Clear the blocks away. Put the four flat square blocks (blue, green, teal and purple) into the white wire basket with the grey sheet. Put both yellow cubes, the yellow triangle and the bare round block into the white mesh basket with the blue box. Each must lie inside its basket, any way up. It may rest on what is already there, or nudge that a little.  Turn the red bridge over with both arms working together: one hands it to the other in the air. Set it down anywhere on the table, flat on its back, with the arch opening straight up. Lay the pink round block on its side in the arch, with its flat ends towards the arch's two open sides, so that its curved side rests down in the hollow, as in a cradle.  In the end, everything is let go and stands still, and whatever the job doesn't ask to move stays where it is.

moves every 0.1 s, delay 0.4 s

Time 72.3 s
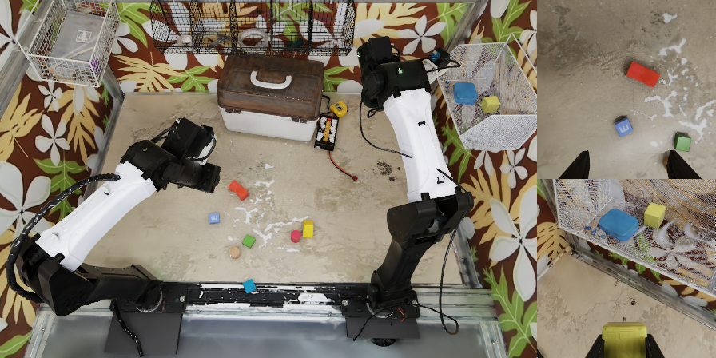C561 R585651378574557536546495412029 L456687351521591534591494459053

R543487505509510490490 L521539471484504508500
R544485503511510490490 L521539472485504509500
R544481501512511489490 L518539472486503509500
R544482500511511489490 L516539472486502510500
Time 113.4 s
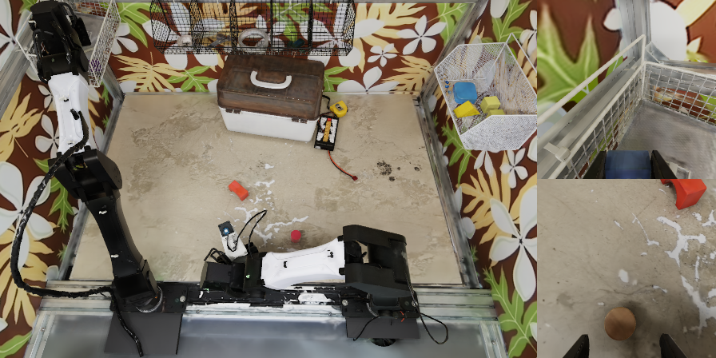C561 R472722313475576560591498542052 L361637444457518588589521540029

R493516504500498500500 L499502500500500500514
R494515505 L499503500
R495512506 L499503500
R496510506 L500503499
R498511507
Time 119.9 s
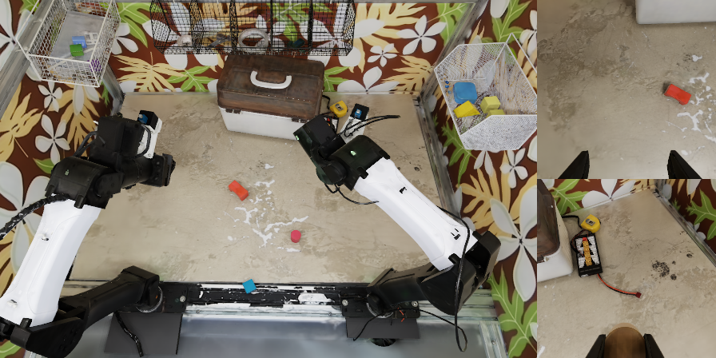C561 R547668360540565565586497450028 L434665348519580557594501467054

R542473515504518496490 L525538470485513505500
R541473515504517495490 L525538470485513506500
R541473514503517495490 L525538469485514507500
R542473514503517495490 L525538469485514508500
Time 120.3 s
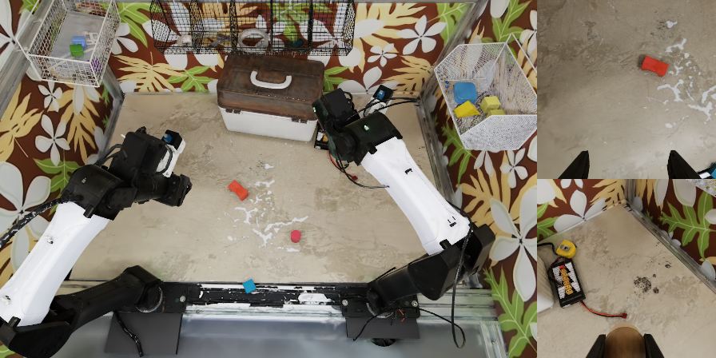C561 R558662367551563558576497435028 L443673339526585545587499452054

R543474512503517495490 L524539469485514509500
R544475509503517495490 L524540470485514510500
R545477506503517494490 L524541470486513511500
R546478504503517494490 L524540470487513511500
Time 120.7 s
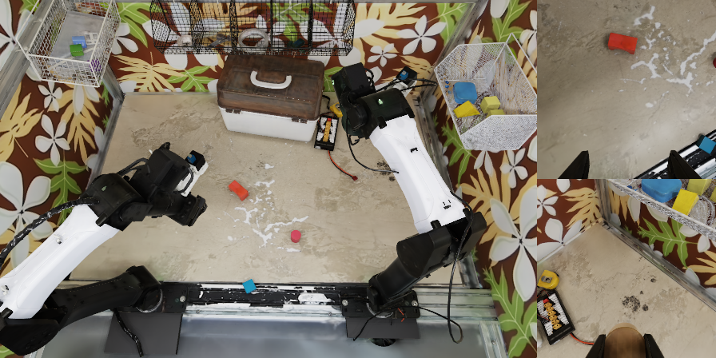C561 R570656374561561550564498423028 L452680329531589533578497437054

R547480500503517493490 L525540471489513511500
R548481498503517493490 L524539472489512511500
R548483495504518493490 L524540473490511512500
R548484493505518493490 L524540473491511512500
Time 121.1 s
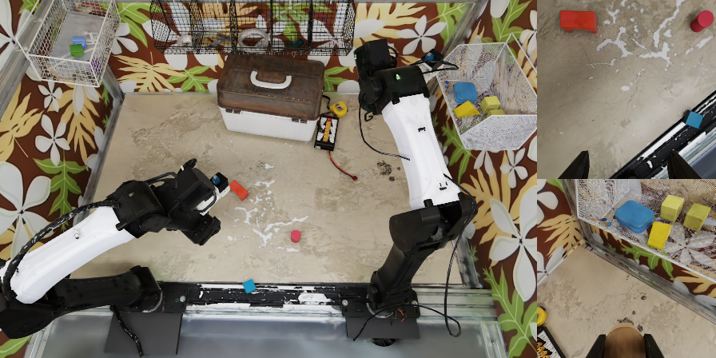C561 R583651380570559541551499414028 L460689320529594519565495424054

R548486491505518493490 L522542472491510513500
R548486490505518493490 L521542472492509513500
R548488491505518493490 L519543474492508514500
R547491491504517493490 L517543475493507514500
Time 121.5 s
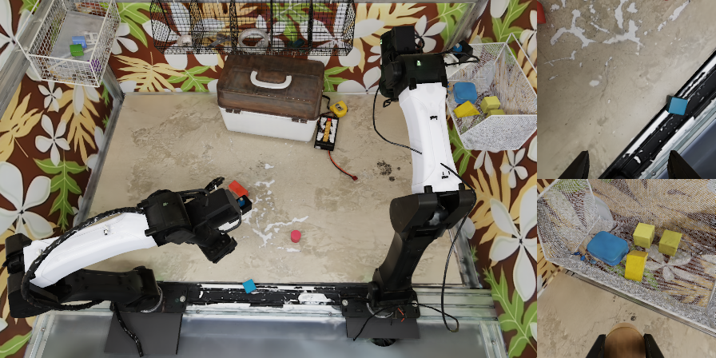C561 R598649381578555530536500407028 L469697311524597509553494415054

R543502491502515497490 L513542477494505514500
R537509493500512500490 L510538480495504512500
R525506495501509500490 L504529486496502510500
R515510498501505503490 L501525490496501509500
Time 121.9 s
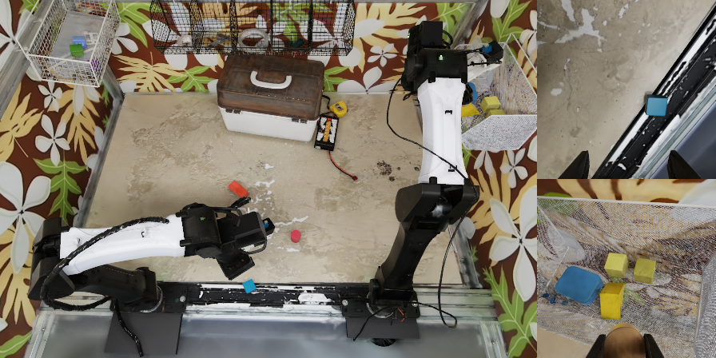C561 R613648379584552518520501402028 L477706303516599501543494410054

R508512499501502505490 L498524491497500510500
R506514499500502506490 L497524491497500511500
R505515499499501506490 L496523491497500511500
R505513499499501505490 L495520493497500510500
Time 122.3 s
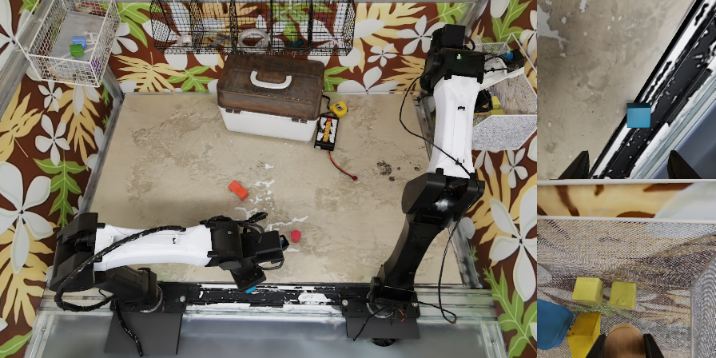C561 R623653377585553507509499400028 L481712299512599499539494408054

R503512499499501505490 L495517494497500509500
R502511499499501504490 L495516494498500508500
R502511499499501504490 L495516494498500508500
R503511499499501504490 L494516494498500509500
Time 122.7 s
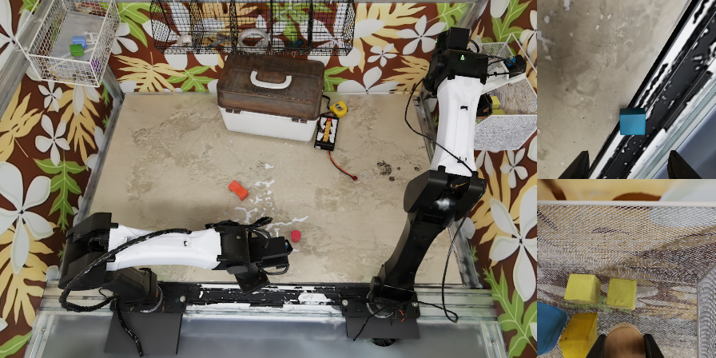C561 R624657377582557506509499400028 L482716297509600498538494408054

R503511499499501504490 L493518495498500510500
R503509499499501503490 L493517495498499510500
R502506499 L493515495498499509500
R501503500 L493512496498499508500
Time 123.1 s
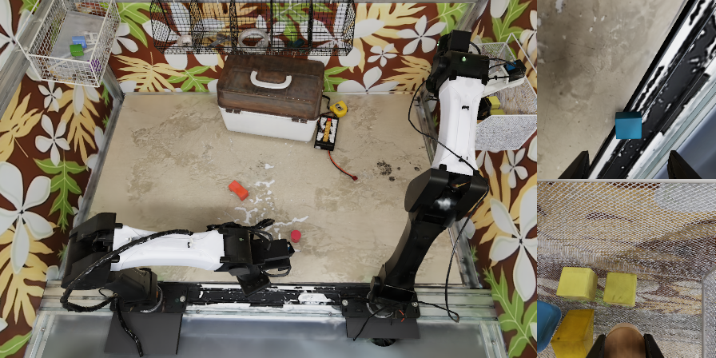C561 R624660377579561506509498400028 L483717296509600497537494407054

R501502500 L492512497498499508500
R502501499 L492512497498500508500
L492512497498500508500
R502500499 L492510497498500507500
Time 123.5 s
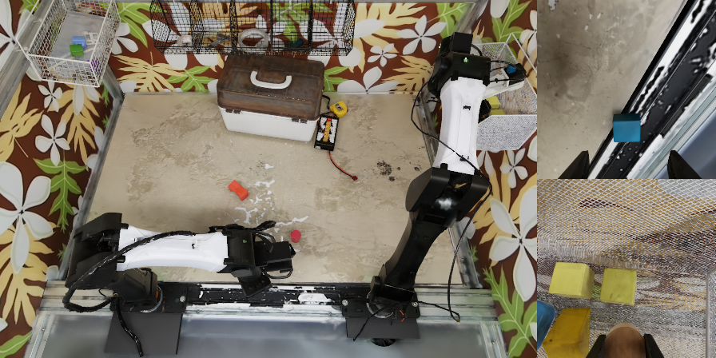C561 R625662377577563505509497400028 L483718296508600497538494407054

R501499499 L493506497499500505500
L496501498
L496500499
L497500500
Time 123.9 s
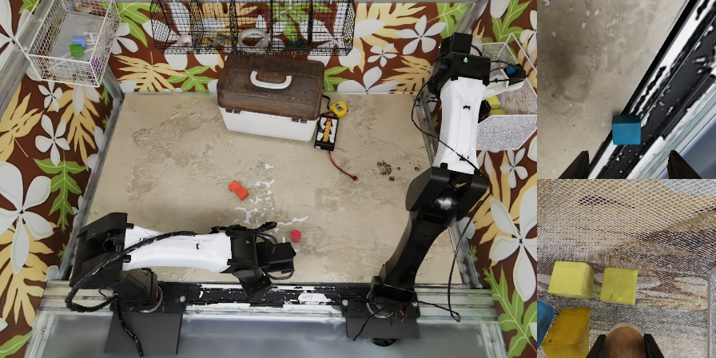C561 R625663377577563505509497400028 L483720296505600496538495408054

R500498499 L498501500
R500498499
hold
hold
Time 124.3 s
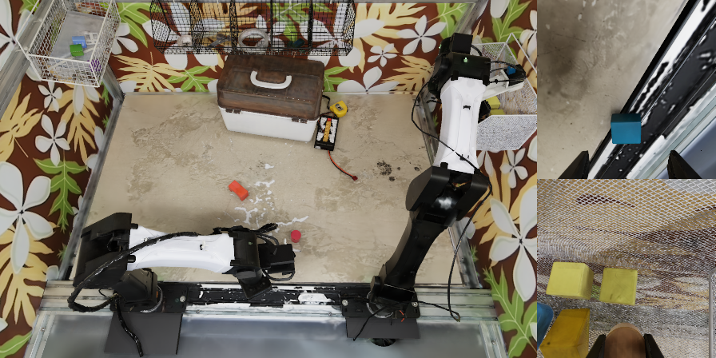C561 R625663377577563504508497400028 L482721295502600496538495408054

hold
hold
hold
R500499500500500500515 L500509501500499500500
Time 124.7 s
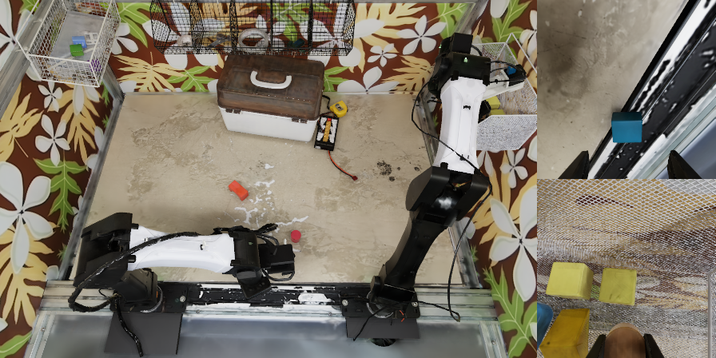C561 R625663377577563504508497400028 L482721295502600496538495408054

R500499500500500500515 L499517501500498500500
R500500500500500500514 L499517501
L498520500
L499519501
L499518501
L499517501
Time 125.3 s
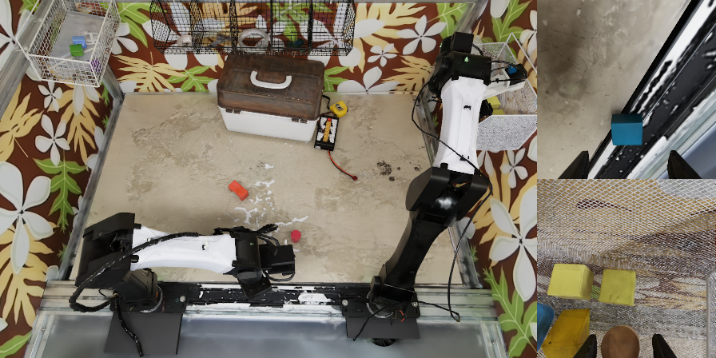C561 R625662377577563505508497400042 L482723295501600496538496408054

L499515501
L499515501
L498513501
L498513501
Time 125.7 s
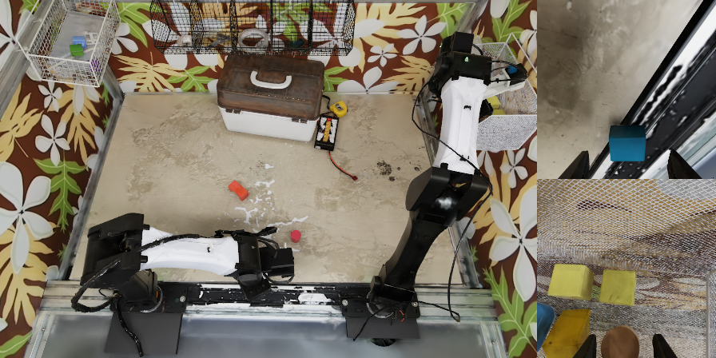C561 R625662377577563505508498400042 L482728295500600496539496408054

L498513501
L497512501
L497509501
L497507501
